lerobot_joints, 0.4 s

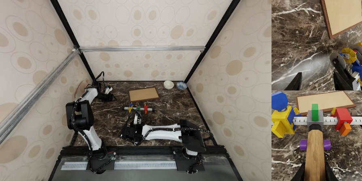R joints 79 112 78 -46 52 78, 204 46 110, 78 -5 -62, -8 -100 -1, 28. L joints 9 108 81 -53 35 12, 395 267 114, 22 -55 -80, -17 -83 53, 56. Camera -55 64 799, 63 -1 -77, -1 -100 0
{"right_j1.pos": 78.9, "right_j2.pos": 111.5, "right_j3.pos": 77.7, "right_j4.pos": -45.9, "right_j5.pos": 51.7, "right_j6.pos": 77.7, "right_grip.pos": 29, "left_j1.pos": 8.5, "left_j2.pos": 108.4, "left_j3.pos": 81.3, "left_j4.pos": -53.3, "left_j5.pos": 35.4, "left_j6.pos": 11.8, "left_grip.pos": 59}

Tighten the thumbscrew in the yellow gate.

{"right_j1.pos": 68.9, "right_j2.pos": 98.7, "right_j3.pos": 65.5, "right_j4.pos": -29.7, "right_j5.pos": 47.9, "right_j6.pos": 55.0, "right_grip.pos": 0, "left_j1.pos": 8.5, "left_j2.pos": 108.4, "left_j3.pos": 81.3, "left_j4.pos": -53.3, "left_j5.pos": 35.4, "left_j6.pos": 11.8, "left_grip.pos": 59}
